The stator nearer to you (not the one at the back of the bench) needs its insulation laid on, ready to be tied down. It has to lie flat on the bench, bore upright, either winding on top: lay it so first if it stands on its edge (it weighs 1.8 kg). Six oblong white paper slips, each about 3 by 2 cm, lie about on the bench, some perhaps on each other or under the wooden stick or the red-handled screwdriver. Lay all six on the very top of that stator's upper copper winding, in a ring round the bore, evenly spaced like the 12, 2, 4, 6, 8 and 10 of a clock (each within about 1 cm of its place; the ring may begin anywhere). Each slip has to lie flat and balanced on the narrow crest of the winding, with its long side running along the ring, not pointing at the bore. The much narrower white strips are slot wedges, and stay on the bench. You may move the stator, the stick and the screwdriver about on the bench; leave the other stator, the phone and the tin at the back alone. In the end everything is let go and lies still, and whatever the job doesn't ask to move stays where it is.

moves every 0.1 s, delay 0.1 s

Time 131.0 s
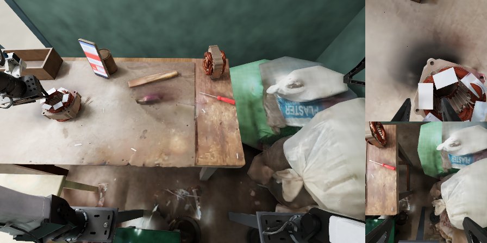C563 R589562305502588547600500496094 L376614335488593533594501533041

L499505502
L499504502
L499504502
L499504502
L499504502
L499504502
L499504502
L499503501
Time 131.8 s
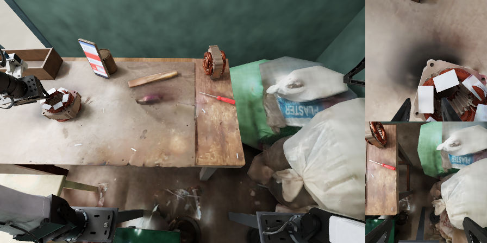C563 R589562305502588547600500496094 L376615336488593534595500532041

hold
hold
hold
L499501500500500500495
L499502500500500500495
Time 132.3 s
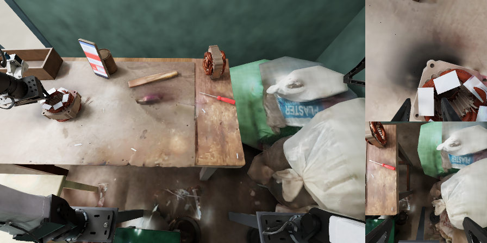C563 R589562305502588547600500496094 L376616336489594534595500532040

L500502500500500500495
L500502500
L501502500499500500495
L500502500500500500495
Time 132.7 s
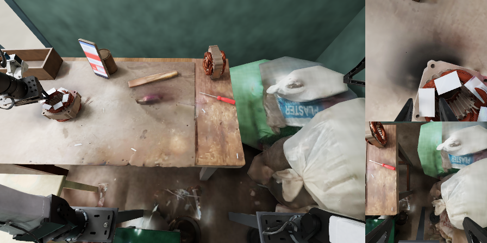C563 R589562305502588547600500496094 L375616336489593534595500532035

L500501500500500500495
L501501500500500500495
L501500500500500500495
L501500500500500500495
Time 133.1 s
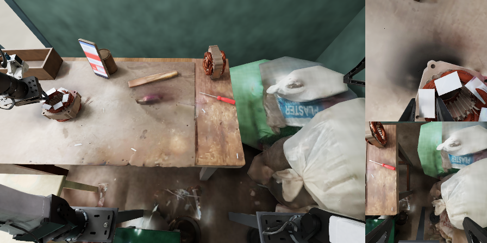C563 R589562305502588547600500496094 L375616336489593534595500532028

L500500500500500500495
L501500499500500500495
L501500500500500500495
L501500500500500500495
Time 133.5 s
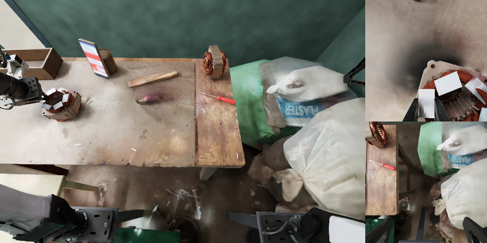C563 R589562305502588547600500496094 L375616336489593534595500532021

L500499500500500500495
L500499500500500500495
L500499500500500500495
L499499500499499500495
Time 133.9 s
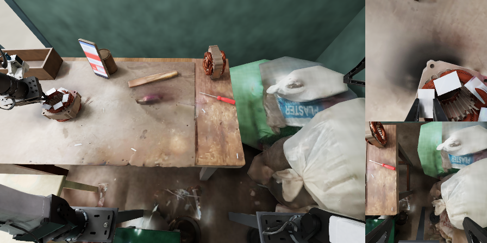C563 R589562305502588547600500496094 L376617336489593534595499532019

L500496499500499500508
L500494499
L501493498
L502492497499498500500
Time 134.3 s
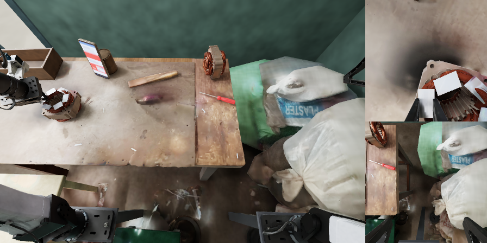C563 R589562305502588547600500496094 L376617336489593534595499532019

L502493497
L502494497
L501493498
L501493498
L501493498
L501493498
L501493498
L501493499
L500494499
L500494500
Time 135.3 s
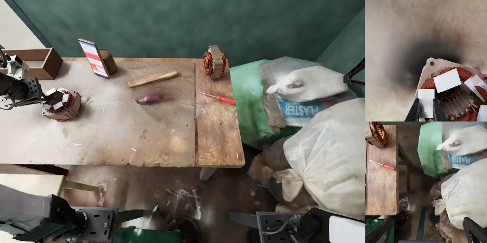C563 R589562305502588547600500496094 L376616335490594532594499533019

L499494501
L500494501
L499494501
L499494501
L499494501
L500494501
L500494501
L499494501
L499494501
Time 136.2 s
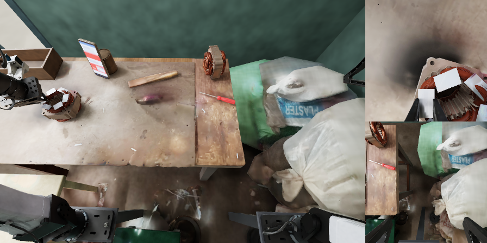C563 R589562305502588547600500496094 L376616335490594532594499533019

L499494501
L499494501
L499494501
L499494501
L499494501
L499495502
L499495502
L499497502
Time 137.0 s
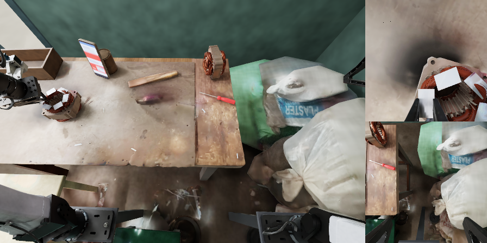C563 R589562305502588547600500496094 L376616335489594532594499534019

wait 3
L501500501
L502500502
L502500502
L502500501
hold
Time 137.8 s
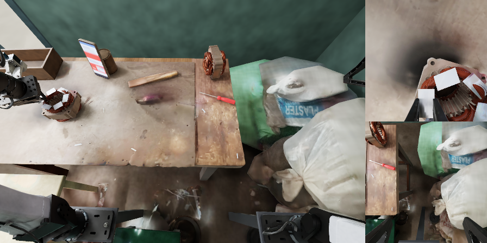C563 R589562305502588547600500496094 L376615335489594533594499534019

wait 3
L501501501
L501502502
L501502501501500500514
L500502501501500500513
L500502501501500500508
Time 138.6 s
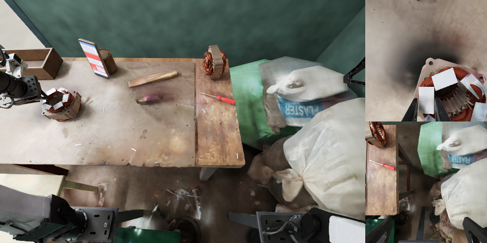C563 R589562305502588547600500496094 L376615335489594533594499534027

L500503500
L500504500
L500504500
L501497499
L501490499
L509480492
L517471486
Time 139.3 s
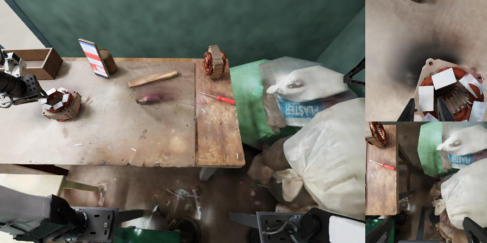C563 R589562305502588547600500496094 L376613335489594534594499534031

L526472478
L530479474
L530491471496499499500
L523505475494499498500
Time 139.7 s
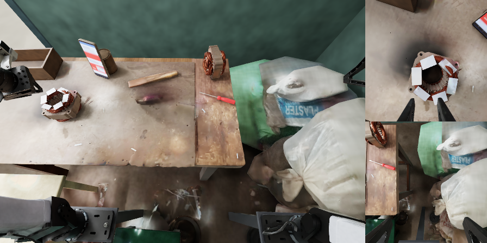C563 R589562305502588547600500496094 L384601331487591539595499533031

L518508478494498498500
L515508481495498498500
L514506482495498498500
L513504484496499498500
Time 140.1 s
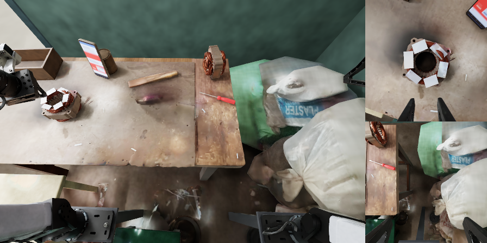C563 R589562305502588547600500496094 L390599326488592537594500533031

L510505486496499499500
L508508487496499499500
L508509488496499499500
L507509489496500499500
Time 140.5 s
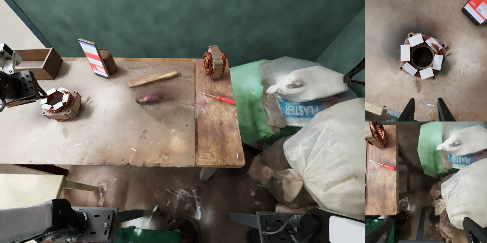C563 R589562305502588547600500496094 L393598323488592537594499533031

L507508489496500499500
L507507489496500499500
L505508491496499499500
L503509493496499499500
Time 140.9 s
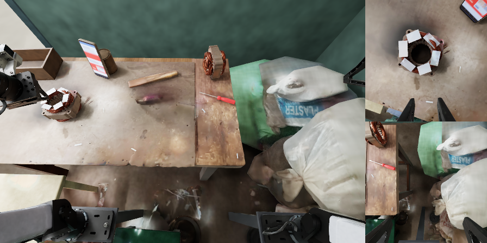C563 R589562305502588547600500496094 L395597321488592537594499533031

L502511494496499499500
L501511494496500499500
L501511495496500499500
L501510495496500499500
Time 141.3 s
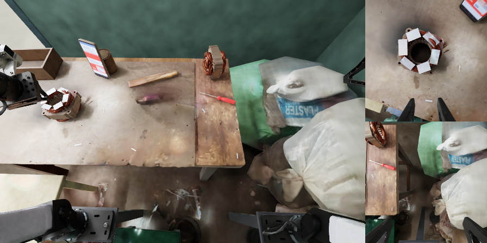C563 R589562305502588547600500496094 L395597321488592536594499534031

L501510495496500499500
L501510495496500499500
L501510495497500499500
L501510496497500499500
L501509496497500499500
L500507497
L500506498
L500507498
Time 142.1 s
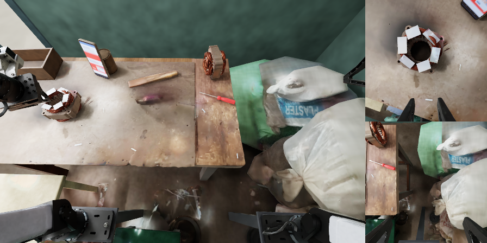C563 R589562305502588547600500496094 L395598320488593535594499534031

L500506498
L500506498
L500506498
L500506498
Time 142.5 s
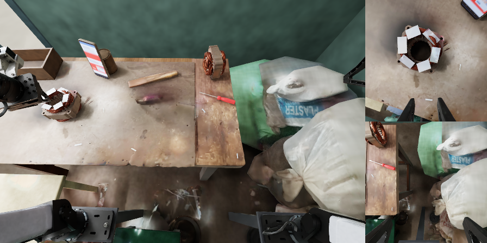C563 R589562305502588547600500496094 L395598320488593535594499534031

L500506498
L500506498
L500506498
L500506498
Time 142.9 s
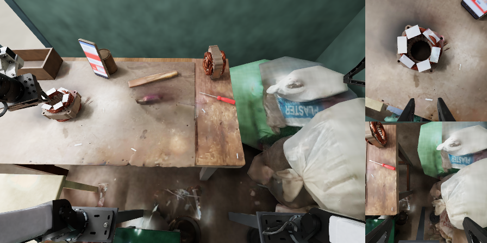C563 R589562305502588547600500496094 L395598320488593535594499534031

L501506498
L501506498
L501506498
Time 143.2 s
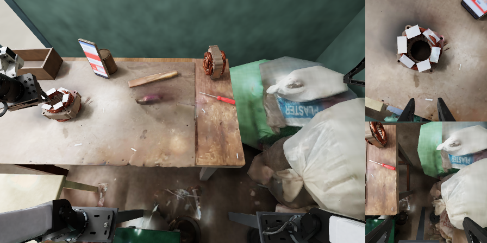C563 R589562305502588547600500496094 L395598320488593535594499534031

L500506498
L500506499
L500505499
L501505499
L500505499
L500505499
L500505499
L501505499
L500505499
L500505499
done
